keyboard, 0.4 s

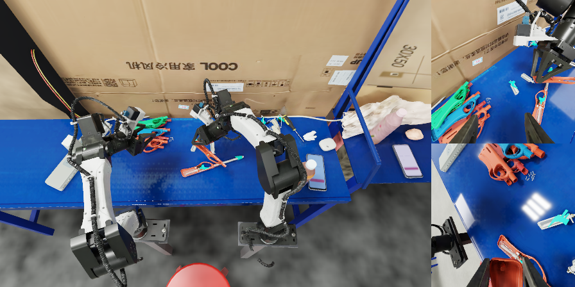R -54 819 462, -70 71 -7, 54 58 61, 33. L -213 714 438, 61 47 64, 73 -3 -68, 50. Camera 951, 2 88 48, 100 -2 0

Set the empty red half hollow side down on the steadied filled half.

R> d5 r20 w13 k33 e22 j11 x7 L> d52 f27 w1 i22 e22 l3
